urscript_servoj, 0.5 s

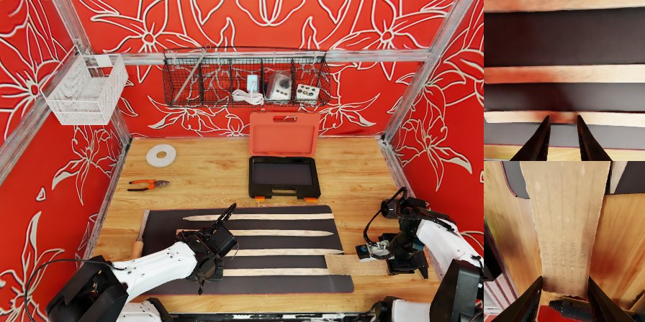R joints -18 74 41 -59 1 -108, 169 -362 50, -3 -1 -100, 100 -2 -3, 57. L joints -45 74 32 -42 -9 -44, 156 181 20, 18 4 -98, 0 -100 -4, 37. Camera -124 69 875, 65 0 -76, -1 -100 -1
servoj([-0.3101, 1.2960, 0.7175, -1.0213, 0.0190, -1.8824]) # right
rq_move(103) # right
servoj([-0.7937, 1.2972, 0.5662, -0.7372, -0.1592, -0.7738]) # left
rq_move(158) # left

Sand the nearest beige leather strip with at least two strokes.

servoj([0.0941, 1.2520, 0.7145, -1.1016, 0.0238, -1.4846]) # right
rq_move(143) # right
servoj([-0.7856, 1.2537, 0.6498, -0.8383, -0.1555, -0.7676]) # left
rq_move(157) # left
